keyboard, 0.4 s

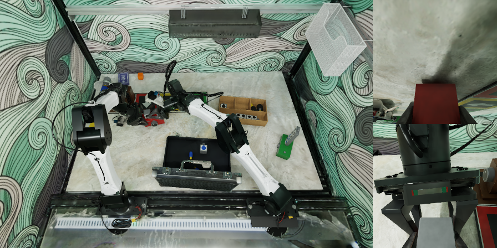R -195 801 549, -92 35 -18, -15 10 98, 32. L -222 847 541, 52 85 9, -18 0 98, 43. Camera 888, -1 85 52, 100 2 0

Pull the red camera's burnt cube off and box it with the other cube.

R> r8 x16 L> r1 s1 x17
